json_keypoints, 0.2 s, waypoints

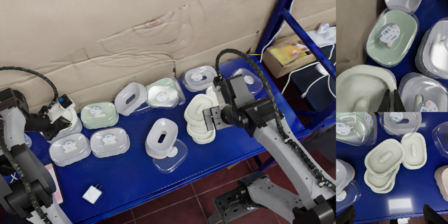R 247 -250 171, 46 -4 -88, -9 -100 0, 92. L 448 221 83, 14 -56 -81, -96 -27 2, 8. Camera -41 45 922, 42 -17 -89, -38 -93 0
{"right": {"points": [191.1, -244.5, 276.9, 251.7, -193.5, 170.7, 241.8, -305.5, 170.8]}, "left": {"points": [430.9, 288.4, 181.2, 434.4, 217.2, 83.7, 461.0, 224.6, 83.2]}}

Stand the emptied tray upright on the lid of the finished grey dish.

{"right": {"points": [191.8, -244.6, 277.8, 251.9, -192.4, 171.7, 242.7, -305.2, 171.3]}, "left": {"points": [428.9, 289.8, 169.5, 434.2, 219.2, 72.1, 453.4, 224.7, 71.3]}}
